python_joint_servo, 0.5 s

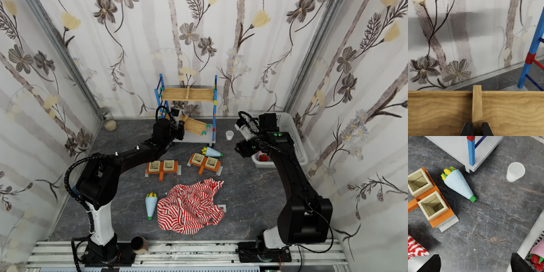R joints 1 85 78 -51 -20 -28, 372 -238 217, 50 35 -79, 58 -82 0, 59. L joints -27 115 78 21 -4 -1, 533 41 192, 88 -39 -28, -41 -91 -2, 10. Camera -123 -67 891, 63 0 -77, -1 -100 0
right.servo_j([0.014, 1.479, 1.366, -0.885, -0.348, -0.495])
right.gripper.move(0.059)
left.servo_j([-0.465, 1.999, 1.353, 0.358, -0.070, -0.021])
left.gripper.move(0.010)

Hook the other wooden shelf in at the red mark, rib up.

right.gripper.move(0.060)
left.servo_j([-0.529, 2.076, 1.479, 0.279, -0.343, -0.124])
left.gripper.move(0.000)
